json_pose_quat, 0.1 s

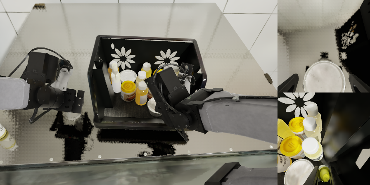R 279 -183 84, 70 -32 -64, -42 -91 0, 20. L 341 158 40, 55 -14 -82, -26 -97 0, 90. Camera -74 3 556, 63 -12 -76, -12 -99 5
{"right": {"position": [0.279, -0.183, 0.084], "rotation": [0.091, 0.885, -0.194, 0.413], "gripper": 0.020}, "left": {"position": [0.341, 0.158, 0.040], "rotation": [0.037, 0.946, -0.125, 0.296], "gripper": 0.090}}

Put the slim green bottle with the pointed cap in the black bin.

{"right": {"position": [0.279, -0.182, 0.082], "rotation": [0.089, 0.887, -0.193, 0.410], "gripper": 0.000}, "left": {"position": [0.339, 0.159, 0.038], "rotation": [0.037, 0.947, -0.125, 0.294]}}
